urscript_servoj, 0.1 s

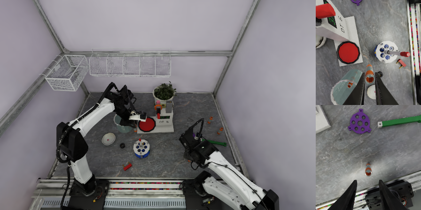R joints 35 49 40 -70 17 53, 147 -262 116, 33 -12 -94, -35 -94 0, 48. L joints -28 106 99 -75 21 68, 302 73 186, -6 -38 -92, -99 15 0, 19. Camera -132 -64 886, 64 0 -77, 0 -100 0
servoj([0.6145, 0.8535, 0.6968, -1.2283, 0.2932, 0.9235]) # right
rq_move(121) # right
servoj([-0.4935, 1.8423, 1.7282, -1.3066, 0.3709, 1.1863]) # left
rq_move(201) # left

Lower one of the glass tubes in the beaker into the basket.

servoj([-0.6146, 1.7829, 1.6267, -1.3249, 0.4178, 1.4161]) # left
rq_move(255) # left
